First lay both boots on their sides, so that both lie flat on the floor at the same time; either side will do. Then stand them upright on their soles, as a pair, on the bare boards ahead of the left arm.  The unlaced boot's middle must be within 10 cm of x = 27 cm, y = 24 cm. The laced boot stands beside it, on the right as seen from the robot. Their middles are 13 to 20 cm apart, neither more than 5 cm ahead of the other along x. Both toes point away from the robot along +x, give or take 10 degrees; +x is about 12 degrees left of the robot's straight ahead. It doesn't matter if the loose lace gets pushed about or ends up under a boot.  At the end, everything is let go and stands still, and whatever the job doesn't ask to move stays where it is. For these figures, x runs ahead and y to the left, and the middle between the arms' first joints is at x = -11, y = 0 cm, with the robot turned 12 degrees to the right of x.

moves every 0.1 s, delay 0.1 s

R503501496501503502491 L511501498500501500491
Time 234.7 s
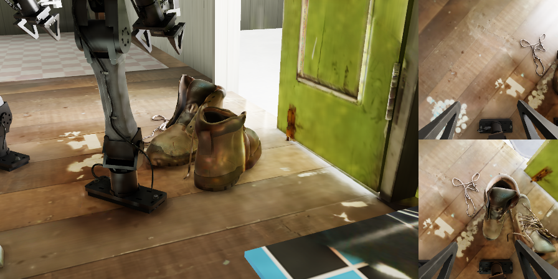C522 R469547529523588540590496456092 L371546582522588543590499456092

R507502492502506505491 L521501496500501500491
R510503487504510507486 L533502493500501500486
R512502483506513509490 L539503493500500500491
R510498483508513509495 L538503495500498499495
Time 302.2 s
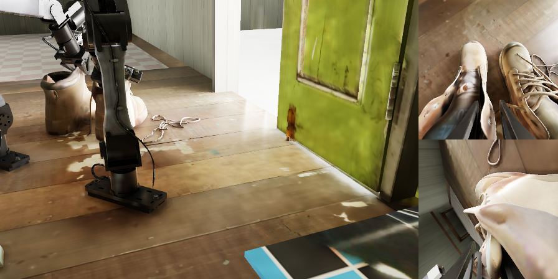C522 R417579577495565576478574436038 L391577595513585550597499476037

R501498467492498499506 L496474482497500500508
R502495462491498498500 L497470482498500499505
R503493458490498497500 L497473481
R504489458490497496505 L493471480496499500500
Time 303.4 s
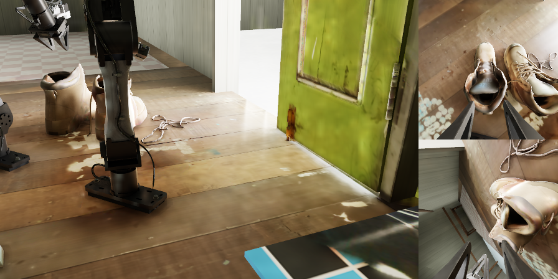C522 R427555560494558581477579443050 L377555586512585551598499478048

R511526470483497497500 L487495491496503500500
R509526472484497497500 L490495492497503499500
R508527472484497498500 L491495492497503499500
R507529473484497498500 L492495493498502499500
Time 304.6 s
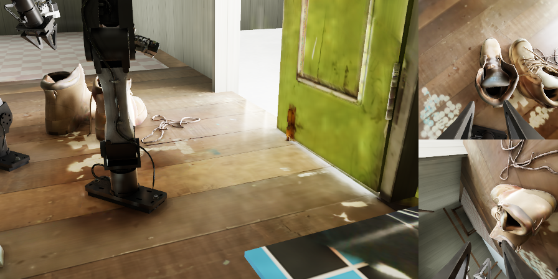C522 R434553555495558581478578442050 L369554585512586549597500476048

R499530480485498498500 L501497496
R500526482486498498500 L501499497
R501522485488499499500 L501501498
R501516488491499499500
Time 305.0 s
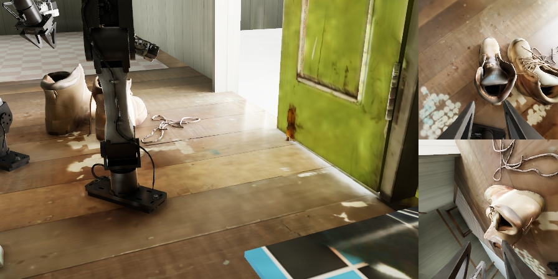C522 R433557553493564577479574436050 L369553584513587548597498476048

R501512491493500499500
R501508495496500499500
R501505497
R501502499
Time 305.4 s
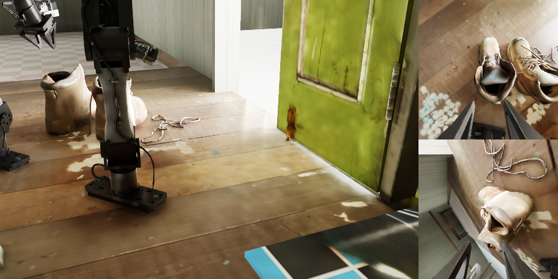C522 R433560550493569572480570432050 L369553583514587548597498476048

hold
hold
hold
hold
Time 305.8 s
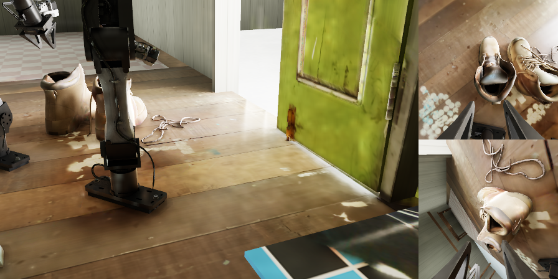C522 R433560550493569572480570431050 L369553583514587548597498476048

hold
hold
hold
hold
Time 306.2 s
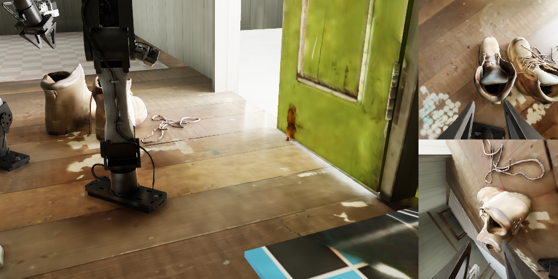C522 R433560550493569572481570431050 L369553583514587548597498476048

hold
hold
hold
hold
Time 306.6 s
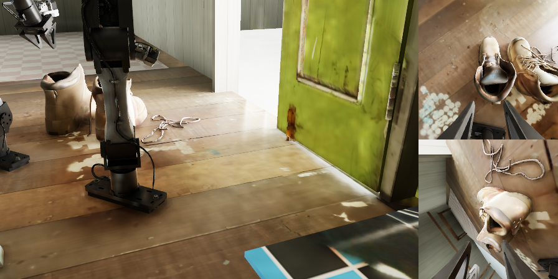C522 R433560550493569572481570431050 L369553583514587548597498476048

hold
hold
hold
hold
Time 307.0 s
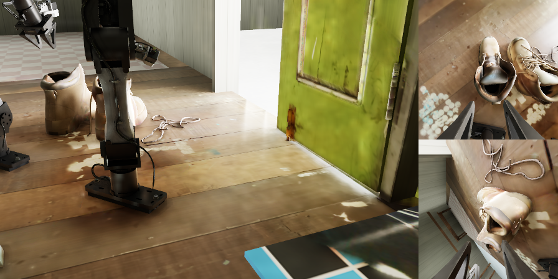C522 R433560550493569572481570431050 L369553583513587548597498476048

done
